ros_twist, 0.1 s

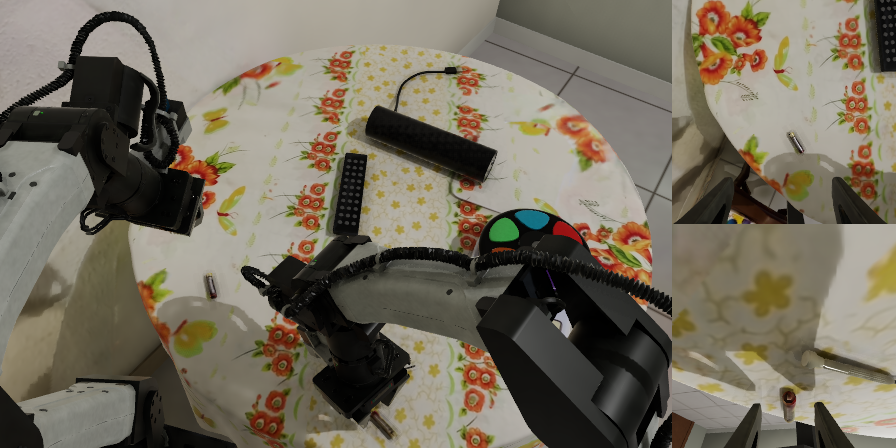R 123 12 23, -15 -23 -96, 83 -55 0, 38. L 249 309 175, 44 1 -90, 2 -100 0, 70. Camera -120 -2 719, 59 15 -80, 26 -97 0

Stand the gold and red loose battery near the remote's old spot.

right_twist: {linear: {x: -0.006, y: -0.013, z: -0.023}, angular: {x: -0.05, y: 0.01, z: 0.01}}
right_gripper: {position: 0.036}
left_twist: {linear: {x: 0.000, y: 0.000, z: 0.000}, angular: {x: 0.00, y: 0.00, z: 0.00}}
left_gripper: {position: 0.071}
